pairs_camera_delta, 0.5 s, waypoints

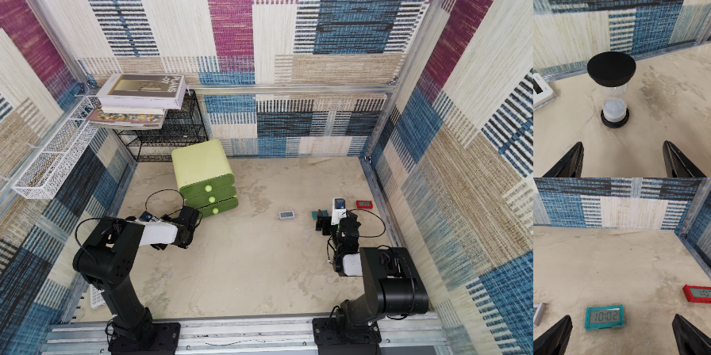R 247 130 928, 2 -53 85, 100 -3 -4, 94. L -430 197 927, -85 -2 53, 37 -73 57, 71. Camera 904, 0 -63 -78

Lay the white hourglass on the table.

L: position x=-9 y=+3 z=-8 rotation rx=-1.0 ry=-4.4 rz=-0.5 grip=-1
